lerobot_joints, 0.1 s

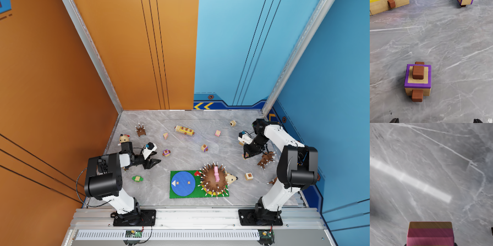R joints -5 101 74 -69 -9 -29, 293 -301 91, -8 16 -98, 40 -90 -18, 31. L joints 13 95 35 -6 57 57, 308 228 56, 40 -77 -50, -86 -50 8, 62. Camera -124 56 884, 65 0 -76, 0 -100 -1
{"right_j1.pos": -4.9, "right_j2.pos": 100.9, "right_j3.pos": 74.5, "right_j4.pos": -68.9, "right_j5.pos": -9.1, "right_j6.pos": -29.4, "right_grip.pos": 32, "left_j1.pos": 12.7, "left_j2.pos": 95.0, "left_j3.pos": 34.9, "left_j4.pos": -6.4, "left_j5.pos": 56.5, "left_j6.pos": 57.0, "left_grip.pos": 64}

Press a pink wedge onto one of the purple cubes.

{"right_j1.pos": -4.9, "right_j2.pos": 100.9, "right_j3.pos": 74.5, "right_j4.pos": -68.9, "right_j5.pos": -9.1, "right_j6.pos": -29.4, "right_grip.pos": 0, "left_j1.pos": 11.5, "left_j2.pos": 96.7, "left_j3.pos": 31.8, "left_j4.pos": 6.1, "left_j5.pos": 52.7, "left_j6.pos": 51.5, "left_grip.pos": 65}
